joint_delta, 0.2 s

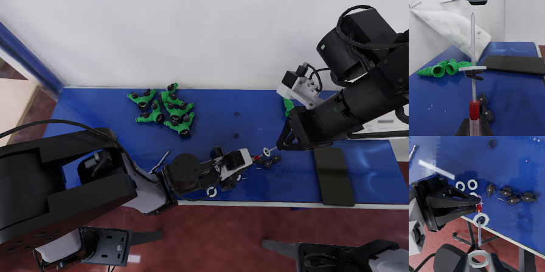R joints 24 84 78 -77 -21 6, 223 -142 184, -4 38 -93, 31 -88 -37, 20. L joints -59 117 31 80 8 8, 218 -89 78, 38 -92 -13, -92 -37 -13, 10. Camera 58 0 549, 43 6 -90, 7 -100 -4

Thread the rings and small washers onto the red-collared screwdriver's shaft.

R500498492512500500494 L500500500500500500490
